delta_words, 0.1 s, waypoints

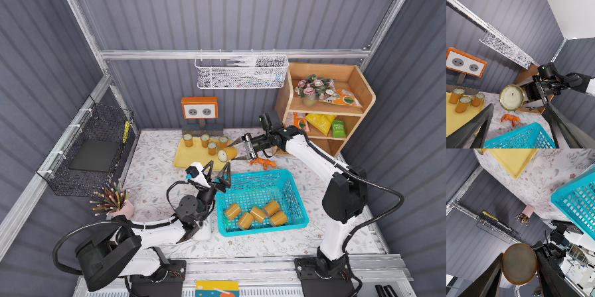R 28 617 486, -91 42 -5, 31 57 -76, 49. L -20 589 409, 37 -28 88, 74 -49 -47, 77. Camera 873, -1 77 63, 100 1 0

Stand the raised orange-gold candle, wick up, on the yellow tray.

R left 4 up 17 near 3 tipaway 2 ccw 2 tipleft 4 close 43 L right 2 down 10 tipnear 1 tipleft 1 open 1
